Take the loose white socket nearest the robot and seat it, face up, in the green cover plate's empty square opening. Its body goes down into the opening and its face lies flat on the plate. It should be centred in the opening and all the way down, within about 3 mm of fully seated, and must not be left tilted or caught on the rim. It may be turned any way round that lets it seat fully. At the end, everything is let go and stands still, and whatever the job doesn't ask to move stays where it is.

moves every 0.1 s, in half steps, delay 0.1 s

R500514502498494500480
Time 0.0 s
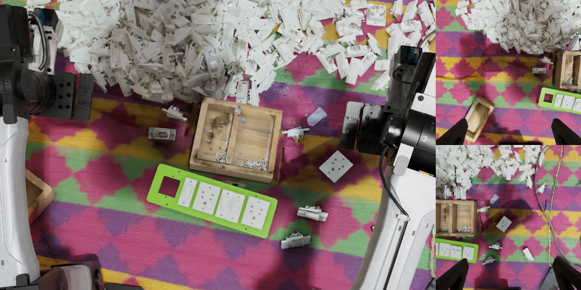C568 R560689336507588547599500486094 L436692350505590544599500487095

R499530506496490498480
R497554508492480497489
R495564513492470497500
R496572517491462495500
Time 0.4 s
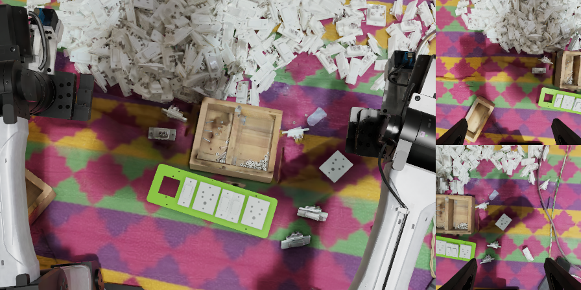C568 R561696336505590542600499491075 L436692350505590544599500487095

R496574521491456495500
R496556521494464497500
R496560523494462497500
R494566523494460497500
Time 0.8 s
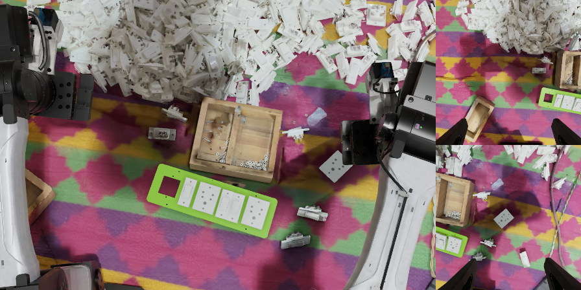C568 R560708338500593536600497508075 L436692350505590544599500487095

R494558517494466499500
R494566517492462499500
R494568519492460497500
R493560515492466499500
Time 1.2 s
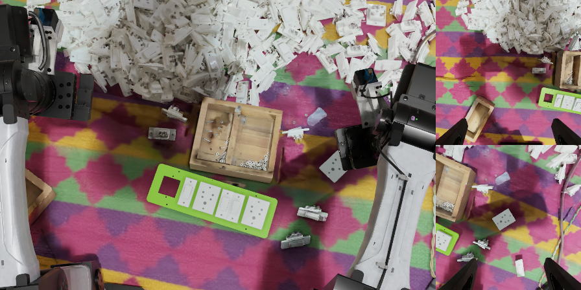C568 R560718340496595531597496524075 L436692350505590544599500487095

R493566515490464499500
R494570517490460499500
R491560513490466499500
R489570511488462499500
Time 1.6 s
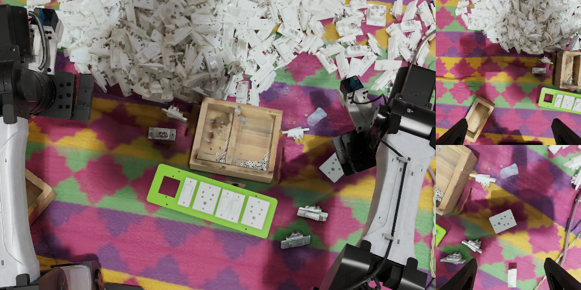C568 R561729342493597524592497539075 L436692350505590544599500487095

R487570511488460499500
R489562507490464499500
R488562503488466499500
R488552503490470499500
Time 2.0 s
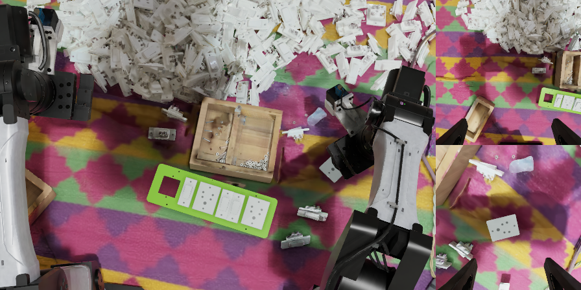C568 R560739345491598518585498553075 L436692350505590544599500487095

R488546501490472499500
R488544497490476499500
R489538493490480499500
R489534493490482499500
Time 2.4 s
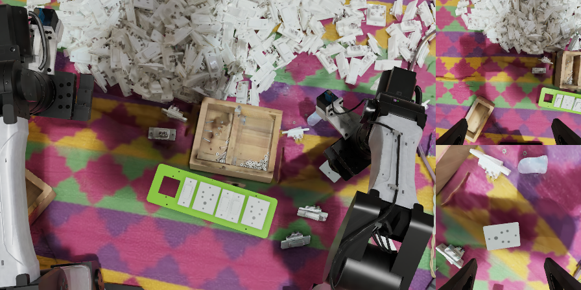C568 R559746346490598515578499563075 L436692350505590544599500487095

R491528491492486501500
R491526491492488501500
R491524489492490501500
R491526489490492501500
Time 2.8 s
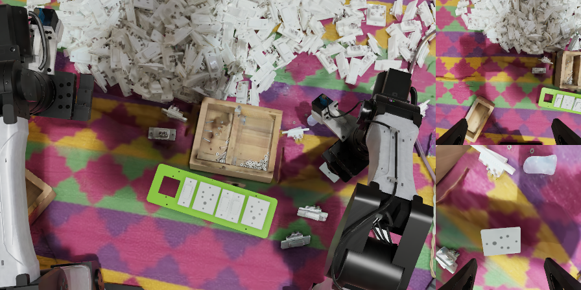C568 R559749347490599514575498567075 L436692350505590544599500487095

R489524487490494501500
R489522487490494503500
R489520487492494503500
R491516487492496503500
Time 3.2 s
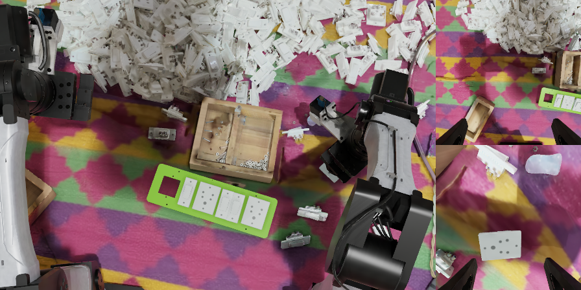C568 R559751347491599513574498568075 L436692350505590544599500487095

R490514485492496503500
R490512485490496503500
R490512485490496503500
R490510485490496503500
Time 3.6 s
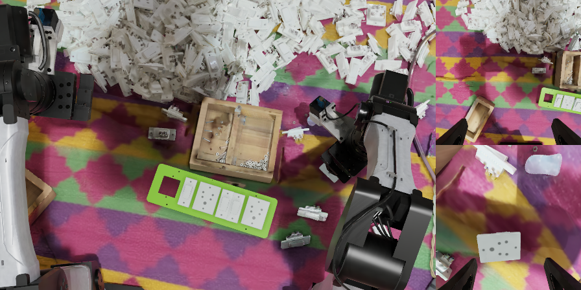C568 R559752348491599513573498568075 L436692350505590544599500487095

R490510485490496503500
R490508485492496503500
R493504487494498503500
R495502490
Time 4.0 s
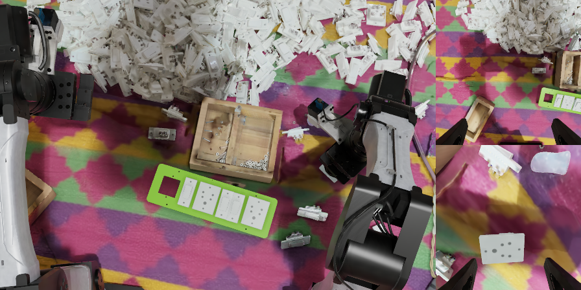C568 R558753347490599511573500569075 L436692350505590544599500487095

R495502492
R497500494
hold
hold
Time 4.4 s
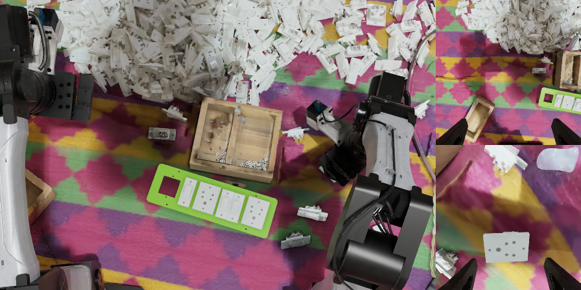C568 R558753346489599509572501569075 L436692350505590544599500487095

hold
hold
R496508500503500508500
R494514501505500514500
R494518503506500517500
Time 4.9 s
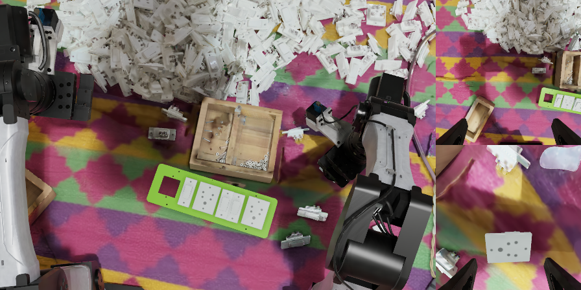C568 R557754345488599508572503569075 L436692350505590544599500487095

R495518509507500513500
R497518512509500511500
R495518513507498509500
R497516514507500507500
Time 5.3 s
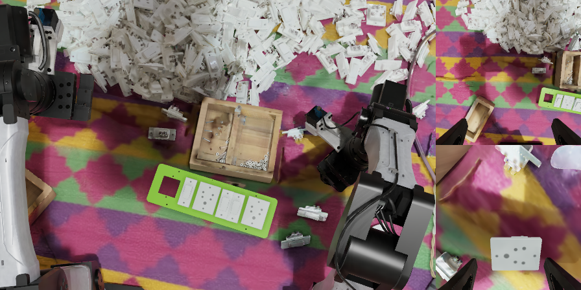C568 R556757344482598509571506570075 L436692350505590544599500487095

R500516516506500503500
R501512512506502503500
R501506512
R503504512
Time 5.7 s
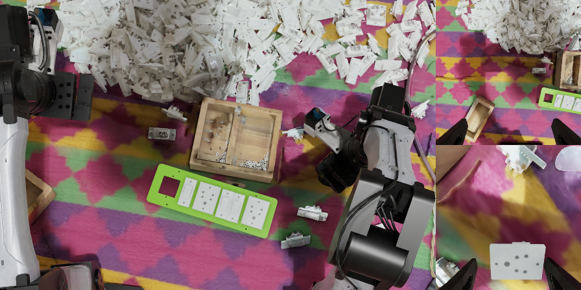C568 R555759344481598510571507570075 L436692350505590544599500487095

R503502512
R503502510
R503502510
R503502508
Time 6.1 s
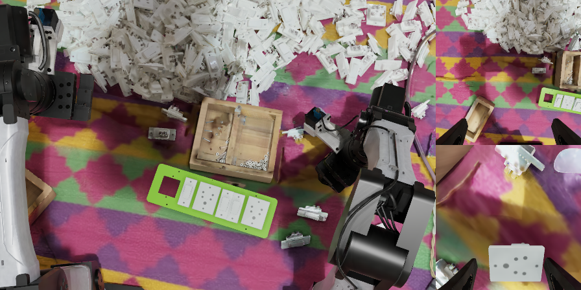C568 R555759345480597511571506570075 L436692350505590544599500487095

R501500506
R500500504
hold
hold
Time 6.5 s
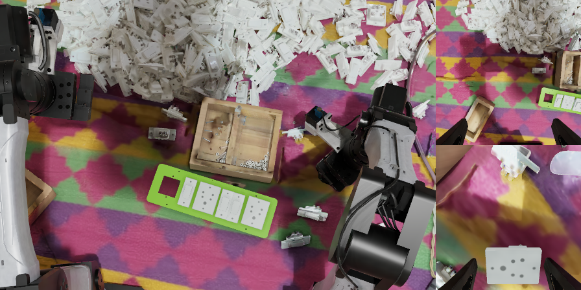C568 R555759346480597512571506570075 L436692350505590544599500487095

hold
hold
R500500500498500498470
R500500500500500498470
R500500500500500498485
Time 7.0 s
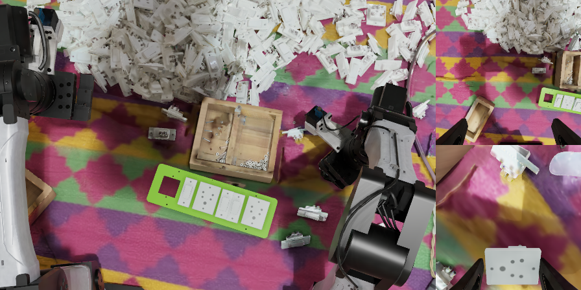C568 R555759346480597512571506570058 L436692350505590544599500487095

R502500500500500498491
R502500500500500498491
R502500500500500498491
R504488498
R504476498
R508448495500498498490
R509422493
R495386492504490496490
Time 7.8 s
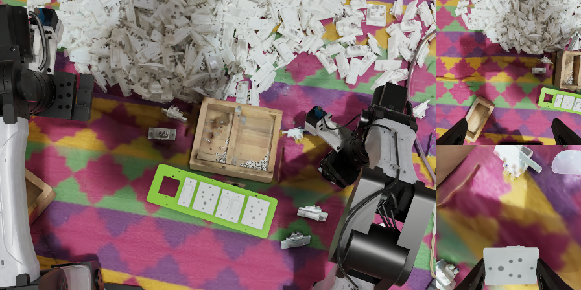C568 R555757345479597511571508570055 L436692350505590544599500487095

R478362486508484495490
R447390477506480495490
R421430472502480496490
R404468468498482496490
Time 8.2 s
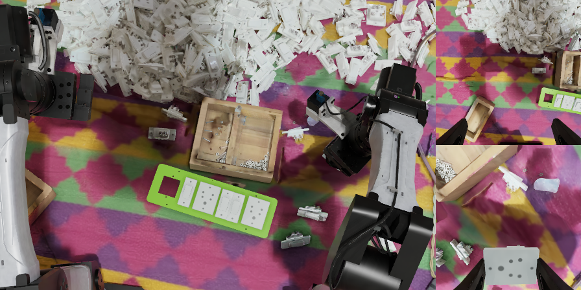C568 R552741346481597515567502574055 L436692350505590544599500487095

R435486473496490498490
R441492476498494496490
R438490482502496496490
R420490482504494496490
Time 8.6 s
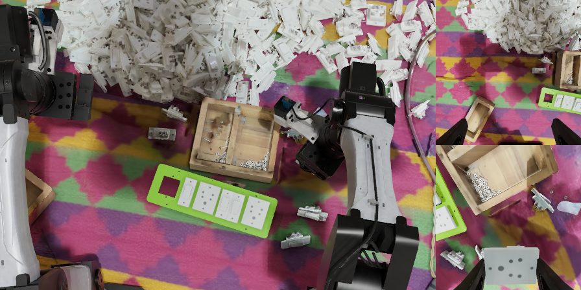C568 R540739343480597511560503580055 L436692350505590544599500487095

R437486490506496497490
R441486496508498497490
R439488498510498495490
R423488494510494495490
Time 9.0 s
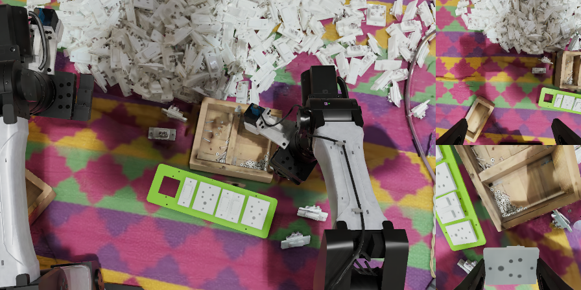C568 R528739341481598509555503584055 L436692350505590544599500487095

R439486496510496497490
R443486498510498497490
R439486498510498497490
R423488498512494497490
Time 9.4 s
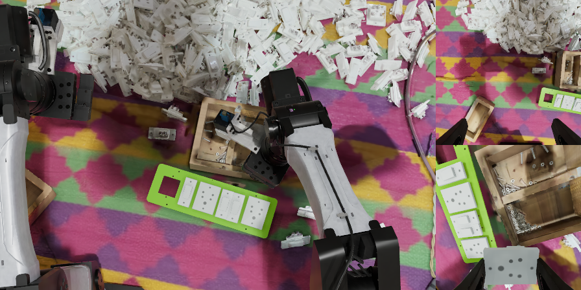C568 R516739339482598509549501587055 L436692350505590544599500487095

R438488500510496497490
R440488504510498497490
R436488507510498497490
R420486508510496497490
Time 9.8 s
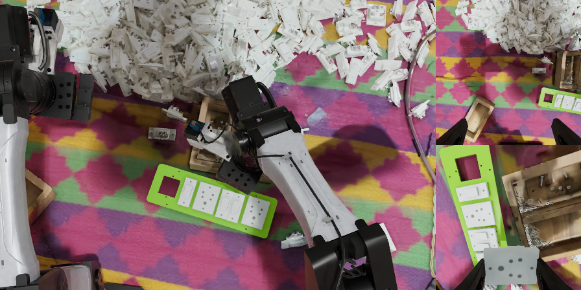C568 R505740336483598509544499590055 L436692350505590544599500487095

R435486511510496499490
R435484515512498501490
R431484513512498501490
R415484513512494499490
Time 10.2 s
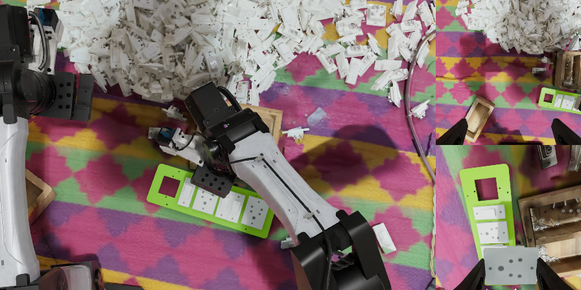C568 R494740335484598510539497592055 L436692350505590544599500487095

R429486511510496501490
R435492513510498501490
R443494512510498501490
R441496512510498501490
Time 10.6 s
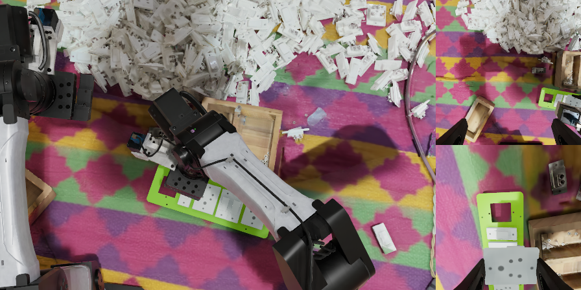C568 R483740334485598510534496594055 L436692350505590544599500487095

R453494511510498501490
R467500513510500501490
R478506516510500503490
R478510516508498503490
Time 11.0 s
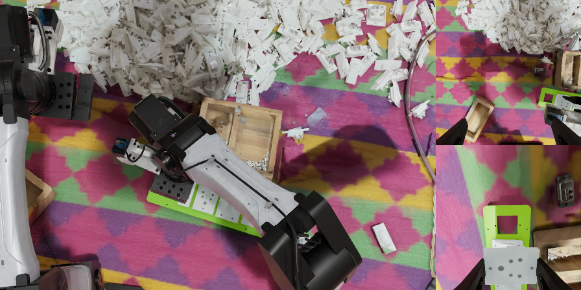C568 R477742333486598511531494595055 L436692350505590544599500487095

R479512512508498503490
R485516510506498501490
R491518507506498499490
R493518507
